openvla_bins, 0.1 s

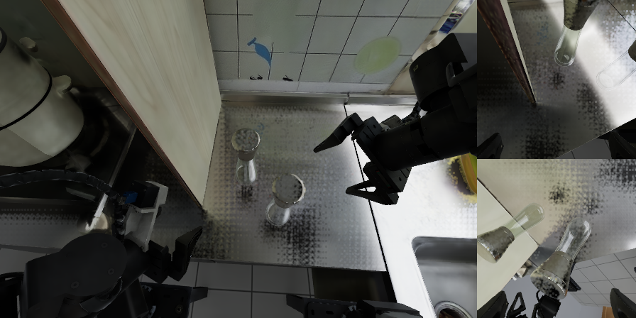R 176 17 372, -43 31 85, 62 79 3, 93. L -115 117 383, 42 -27 87, 89 28 -34, 93. Camera 747, -3 -51 -86

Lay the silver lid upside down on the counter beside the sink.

124 130 127 122 124 137 255 140 132 129 131 135 134 255
